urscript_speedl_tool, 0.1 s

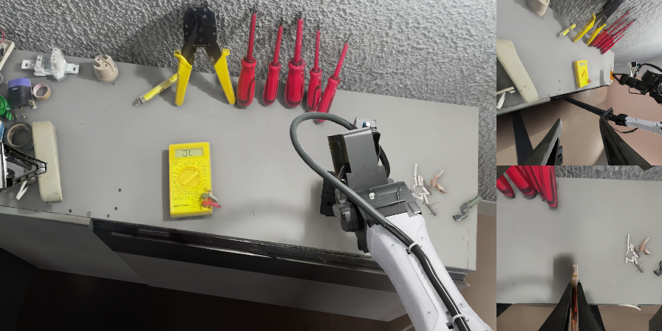R 161 942 286, 6 92 39, 99 -1 -12, 7. L -312 829 281, 70 67 24, 70 -71 -7, 50. Camera 1023, 0 94 33, 100 0 0

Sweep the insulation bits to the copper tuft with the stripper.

speedl(in_tool([0.000, 0.000, 0.000, 0.00, 0.00, 0.00]), a=5) # right
rq_move(255) # right
speedl(in_tool([0.000, 0.000, 0.000, 0.00, 0.00, 0.00]), a=5) # left
rq_move(115) # left
